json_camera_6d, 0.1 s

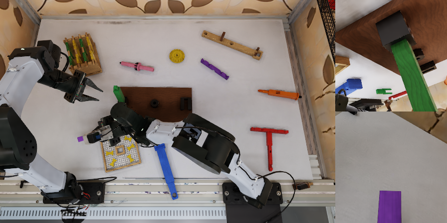R -269 86 805, -93 26 25, -29 -96 -7, 9. L -238 -57 778, 67 29 68, 39 -92 0, 31. Camera 856, 0 -33 -94
{"right": {"position": [-0.269, 0.086, 0.805], "rotation": [-0.218, 0.140, -0.966, -0.286, -0.955, -0.074], "gripper": 0.009}, "left": {"position": [-0.238, -0.057, 0.778], "rotation": [-0.632, -0.265, 0.729, 0.389, -0.921, 0.003], "gripper": 0.031}}

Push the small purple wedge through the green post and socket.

{"right": {"position": [-0.239, 0.069, 0.759], "rotation": [-0.007, 0.313, -0.950, -0.294, -0.908, -0.298], "gripper": 0.000}, "left": {"position": [-0.238, -0.057, 0.779], "rotation": [-0.632, -0.262, 0.729, 0.388, -0.922, 0.004], "gripper": 0.031}}
